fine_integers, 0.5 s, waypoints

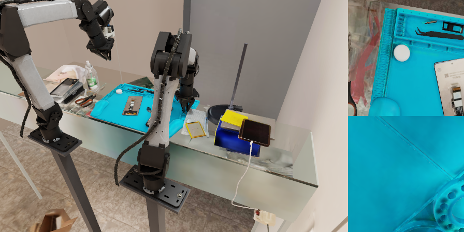R 400 -147 26, 1 0 -100, 71 -71 0, 16. L 342 213 223, 42 11 -90, 25 -97 0, 13. Camera -332 -470 591, 71 37 -60, 47 -88 1
40018,-14748,2599,29031,12000,190,1591,34179,21267,22293,-29864,-3839,-6841,1330

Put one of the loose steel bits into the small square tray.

39988,-14669,1765,29077,11871,48,1570,34178,21258,22292,-29865,-3848,-6842,1366
